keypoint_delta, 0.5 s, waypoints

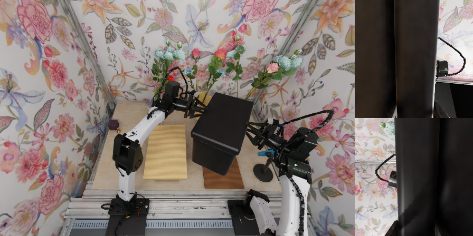R 303 504 368, -71 6 70, 3 100 -6, 37. L 135 518 471, 97 10 -23, 10 -99 0, 39. Camera 878, 1 77 64, 100 -1 0

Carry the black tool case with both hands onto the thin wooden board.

R504573512501503500507493508 L524553465498508493498497493
